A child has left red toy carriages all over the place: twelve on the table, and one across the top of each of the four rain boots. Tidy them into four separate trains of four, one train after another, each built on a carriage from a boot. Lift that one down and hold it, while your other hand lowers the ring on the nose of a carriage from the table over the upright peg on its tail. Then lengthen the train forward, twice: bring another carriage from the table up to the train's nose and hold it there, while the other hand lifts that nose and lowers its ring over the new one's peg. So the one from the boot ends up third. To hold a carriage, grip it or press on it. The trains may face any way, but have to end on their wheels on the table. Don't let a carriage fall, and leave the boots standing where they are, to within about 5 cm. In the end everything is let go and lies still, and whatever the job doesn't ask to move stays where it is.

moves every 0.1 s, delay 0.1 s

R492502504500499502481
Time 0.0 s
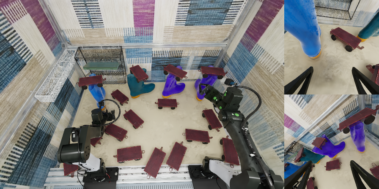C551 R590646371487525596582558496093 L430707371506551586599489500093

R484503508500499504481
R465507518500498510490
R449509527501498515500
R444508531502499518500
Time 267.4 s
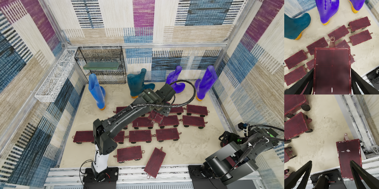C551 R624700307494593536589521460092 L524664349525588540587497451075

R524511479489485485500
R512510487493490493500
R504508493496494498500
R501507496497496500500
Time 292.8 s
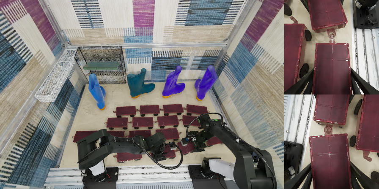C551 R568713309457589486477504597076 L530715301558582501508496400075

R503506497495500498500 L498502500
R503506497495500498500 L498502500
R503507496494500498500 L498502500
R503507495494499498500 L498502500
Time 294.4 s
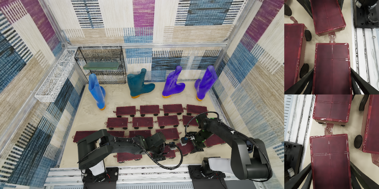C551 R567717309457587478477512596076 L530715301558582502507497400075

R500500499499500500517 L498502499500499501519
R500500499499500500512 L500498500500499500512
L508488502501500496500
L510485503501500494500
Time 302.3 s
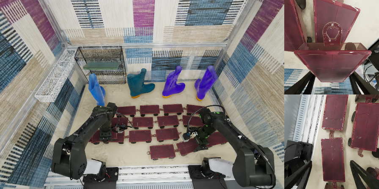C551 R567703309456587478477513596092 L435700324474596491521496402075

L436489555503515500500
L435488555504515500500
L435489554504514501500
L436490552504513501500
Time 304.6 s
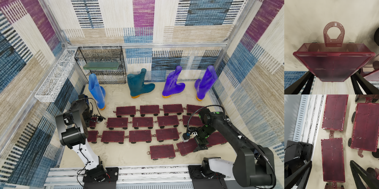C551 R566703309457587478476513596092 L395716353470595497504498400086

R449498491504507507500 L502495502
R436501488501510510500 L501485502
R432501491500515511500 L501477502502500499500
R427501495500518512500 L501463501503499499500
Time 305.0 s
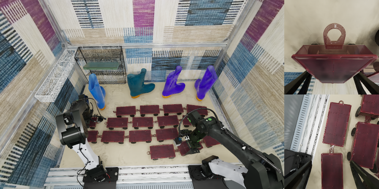C551 R552703304455587481473507596092 L395716353471596497504498400092

R424499496501519512500 L501450501504497500500
R429496501502520512500 L503447497506485499500
R437495505503520512500 L505450491508474499500
R457497510502517509500 L508464483510460498500
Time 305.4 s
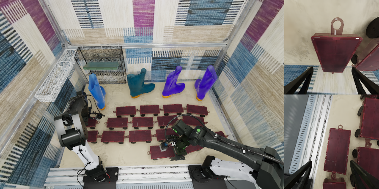C551 R531703298448584484479506598092 L395707354471596498509500400092

R473498512502514507500 L509474478511450497500
R485498512502510506500 L509478478512444497500
R491498510503506505500 L510481477513440498500
R494499507503504504500 L510483477513438498500
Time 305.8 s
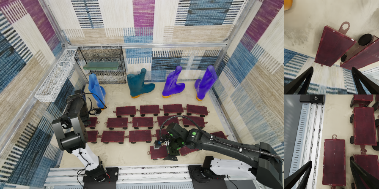C551 R524703299443582490490505599092 L396701349474596494550508414092

R495500506503502503500 L511484476512438499500
R495500505503502503500 L510486480512437499500
R496499504502501503500 L508488484513437500500
R496499503502500502500 L506491493514437501500
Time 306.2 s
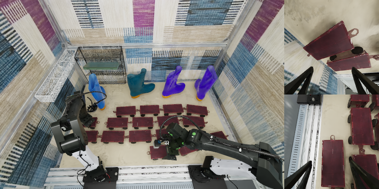C551 R523703300442581493493504600092 L397700344478597489588515456092

R497498502 L503492499515437501500
R499498501 L501492506516437501500
L500493510517437501500
L498494514517437501500
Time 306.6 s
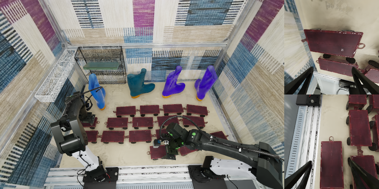C551 R522703301441580494493502600092 L397700342483598490597518513092

L497495517517437502500
L495496519517437502500
L495496520517437502500
L494495521517437501500
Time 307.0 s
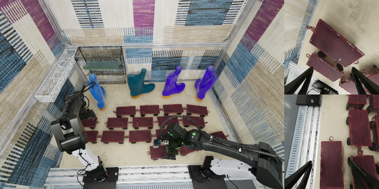C551 R522703301441580494493502600092 L398702344487599493573514566092

L494495521516437501500
L494495520515442500500
L494495518514447500500
L495493513511461500500
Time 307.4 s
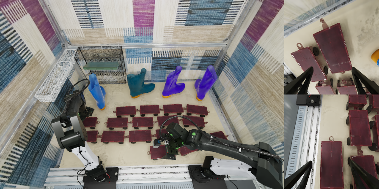C551 R522703301441580494493502600092 L397703348489599498527505596092

L496492511508473501500
L496491509506484501500
L496491508504490501500
L497491507503494501500
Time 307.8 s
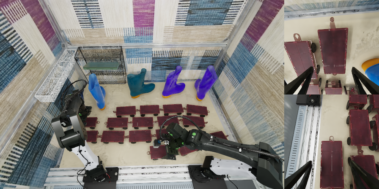C551 R523703301441580494493502600092 L397703349489599500502500600092

L497491506503495501500
L497492505502496501500
L498493503
L499495501
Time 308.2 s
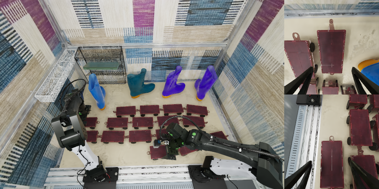C551 R523703301441581494493502600092 L397702351488599502498497600092

L500499498
L500500497
L500501497
hold
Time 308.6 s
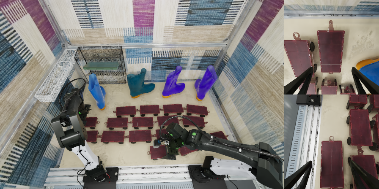C551 R523703301441581494493502600092 L397701351488599502496497600092

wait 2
R498503500 L500504499
R498507501 L500508499
R498515501 L501518498
R498524501 L501527498
R499530500 L501532498
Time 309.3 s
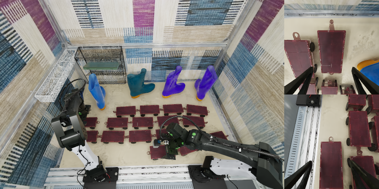C551 R522703301440580495493501600092 L397703350488599502496498600092

R500530499 L499530502
R498525501 L498526505
R498523501 L498522505503501501500
R498521501 L498517504503501501500
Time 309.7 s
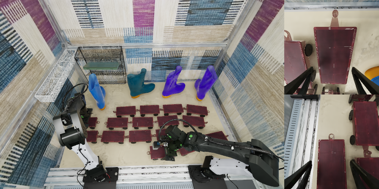C551 R522711301441581494493502600092 L397712349489599500496500600092

R499520500 L499512503
R500515500 L499507503
R501512499 L500506501
R501509499 L501505500
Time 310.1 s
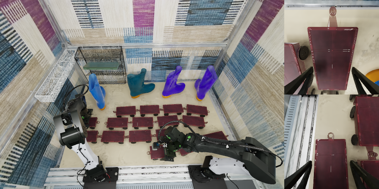C551 R522714301440580494493502600092 L397714350488599502496498600092

R502509499 L501505499
R503510498 L501505499500501500476
R503510497 L501504499500501500476
R503509498 L501503500500500500487
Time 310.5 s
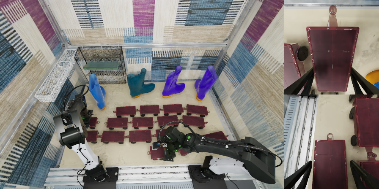C551 R521715301440580495493501600092 L397715350488599502496497600078

R502505499 L501502500500500500494
L501502499500500500494
L501502499500500500494
R500500500500500501477 L501502498499500500504
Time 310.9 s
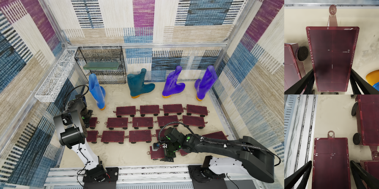C551 R522717301441580494493502600092 L397715350488599502496497600075

R500500500499500501477 L501502498
R500500499499500500488 L501502498
R500500498499500500495 L501502498
R500500498499499500495 L501502498
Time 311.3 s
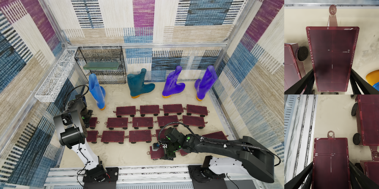C551 R522717301440580494492502600075 L397715350488599502496497600075

R500500499499500500495 L501502498
R500500499499500500505 L501502498
L501502498
L501502499
L501502498
L501502499
L501502499
L501502498
L501502499
R501498500 L501495499500500500500
R501495500500500501500 L501489500501500501500
R501489500500500502500 L501473500
R501483499500500503500 L500457501
R500480501500500504500 L505438500503505502500
R498478504502501504500 L510425500506509503500
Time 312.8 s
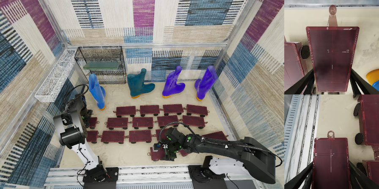C551 R523716299440580491491504600075 L397712350489599501496499600075

R497482506502501504500 L528435494506523503500
R495484507503501504500 L544451489503535502500
R495486507503501503500 L559473484500547502500
R495486508504501503500 L564489480498553501500
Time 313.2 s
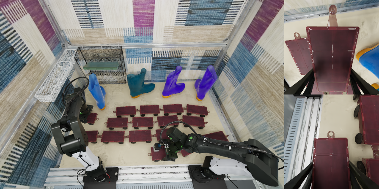C551 R523714299440579490491506599075 L404696350487599510518493598075

R494486508504501503500 L562495477498556501500
R494486508504501504500 L559493480501557502500
R494488508504501504500 L556490480503558502500
R497493506503501502500 L555490479504558501500
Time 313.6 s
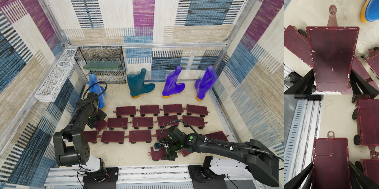C551 R523712299438578491491505599075 L423697340493599508567499574075

R498497504 L552491477504558500500
R499499503 L551492475504558500500
R500500503 L549492472504559500500
R500500502 L547492470503559499500
